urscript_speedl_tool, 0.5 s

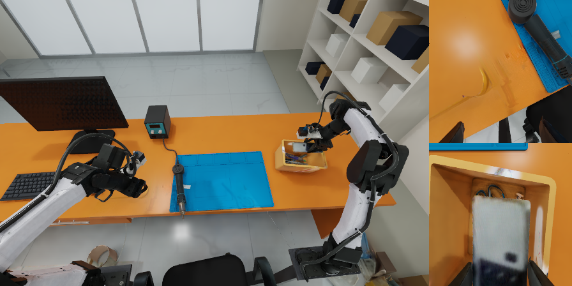R 414 667 541, -37 92 12, 3 -12 99, 49. L -299 647 344, 18 91 38, 90 0 -43, 68. Camera 806, -1 76 65, 100 1 0

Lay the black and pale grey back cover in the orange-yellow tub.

speedl(in_tool([-0.005, -0.002, 0.013, 0.00, 0.00, 0.00]), a=5) # right
rq_move(235) # right
speedl(in_tool([0.000, 0.000, 0.000, 0.00, 0.00, 0.00]), a=5) # left
rq_move(65) # left
